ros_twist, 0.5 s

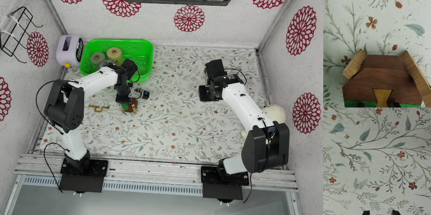R 319 -216 151, 38 7 -92, 16 -99 -1, 22. L 321 150 66, 6 -5 -100, -100 4 -7, 28. Camera -164 -44 912, 48 3 -88, 6 -100 0

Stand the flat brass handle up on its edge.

right_twist: {linear: {x: 0.000, y: 0.000, z: 0.000}, angular: {x: 0.00, y: 0.00, z: 0.00}}
right_gripper: {position: 0.022}
left_twist: {linear: {x: 0.004, y: 0.008, z: 0.072}, angular: {x: 0.06, y: 0.07, z: 0.02}}
left_gripper: {position: 0.028}
